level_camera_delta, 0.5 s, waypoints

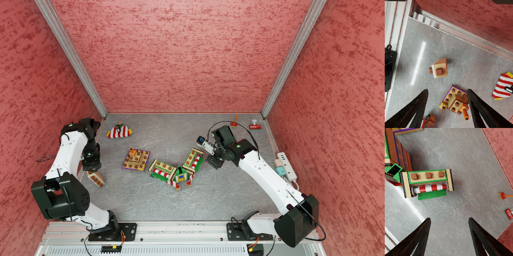R 103 699 406, -26 87 42, 53 -24 81, 68. L -450 725 373, -24 97 -6, -37 -4 93, 71. Camera 893, 1 77 63, 100 -1 0

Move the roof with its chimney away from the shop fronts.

R500500500500500500501 L527499523500552494507
